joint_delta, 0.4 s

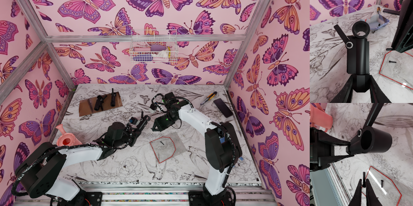R joints 27 103 79 -48 -34 -7, 314 -46 121, -3 62 -79, 61 -61 -51, 7. L joints -38 88 34 21 3 2, 316 48 91, 63 -57 -53, -66 -75 2, 30. Camera -116 -51 884, 62 0 -78, 0 -100 -1

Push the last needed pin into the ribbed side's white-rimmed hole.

R506509508518493506493 L495511500514494499470
